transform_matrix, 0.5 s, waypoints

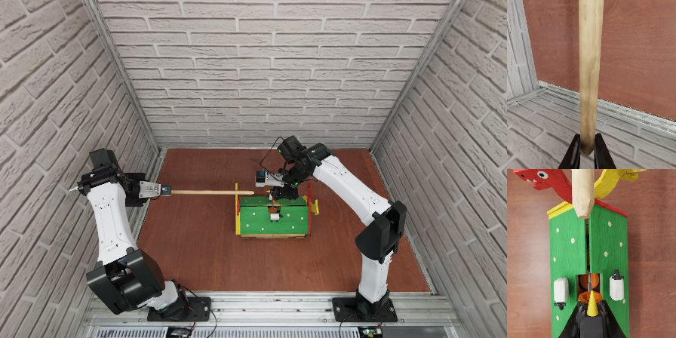R 319 -15 218, 1 43 -90, 100 -1 1, 18. L 309 422 254, 49 -6 -87, -87 0 -49, 11. Camera -118 65 903, 63 0 -78, 0 -100 0
right matrix: 0.008 1.000 0.013 0.319 0.901 -0.013 0.433 -0.015 0.433 0.008 -0.901 0.218; gripper: 0.018
left matrix: -0.030 -0.869 0.494 0.309 -0.998 0.001 -0.058 0.422 0.050 -0.495 -0.868 0.254; gripper: 0.011

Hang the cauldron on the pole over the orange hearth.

right matrix: 0.015 1.000 0.000 0.319 0.906 -0.013 0.424 -0.018 0.424 -0.007 -0.906 0.213; gripper: 0.001
left matrix: -0.024 -0.870 0.493 0.308 -0.998 -0.011 -0.068 0.406 0.065 -0.493 -0.867 0.228; gripper: 0.000
